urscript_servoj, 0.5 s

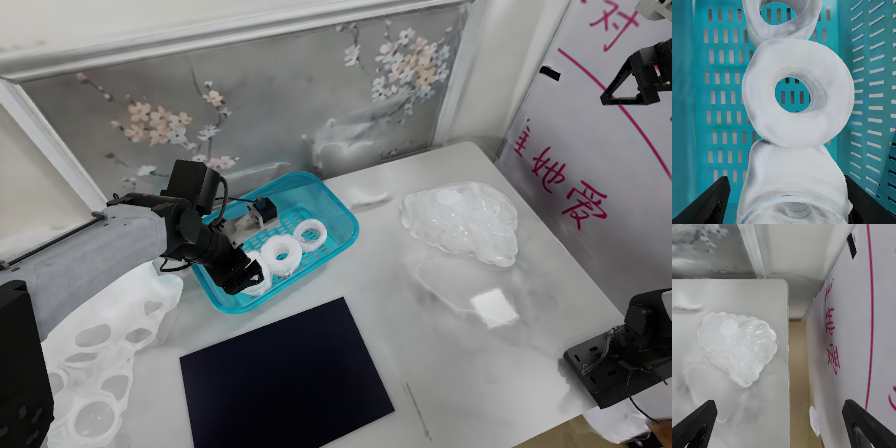R joints -13 75 98 -83 -7 -10, 274 -447 329, 52 1 -86, -1 -100 -2, 94. L joints -30 115 81 -38 16 40, 359 148 59, 13 -38 -92, -96 -30 -1, 78. Camera -12 114 655, 54 -20 -82, -35 -94 0
servoj([-0.2317, 1.3111, 1.7169, -1.4467, -0.1235, -0.1805]) # right
rq_move(3) # right
servoj([-0.5179, 1.9985, 1.4060, -0.6641, 0.2715, 0.7053]) # left
rq_move(46) # left

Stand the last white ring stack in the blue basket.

rq_move(0) # right
servoj([-0.5106, 1.9841, 1.4188, -0.7079, 0.2894, 0.7177]) # left
rq_move(43) # left
